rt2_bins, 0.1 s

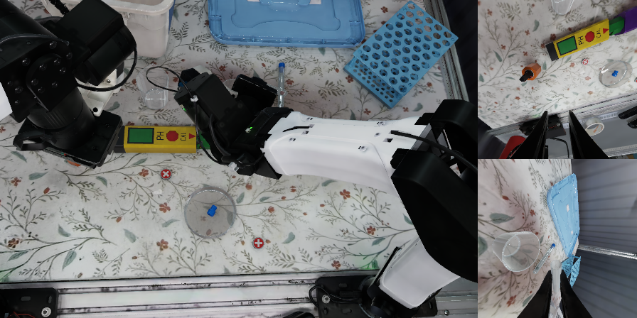R 355 -110 89, 82 -30 -49, 42 -27 87, 12. L 206 142 159, 3 -2 -100, -35 -94 1, 28. Camera -1 3 694, 34 -12 -93, -4 -99 11

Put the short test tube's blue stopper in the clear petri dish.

0 128 128 128 128 127 128 255 128 128 128 128 128 128 176
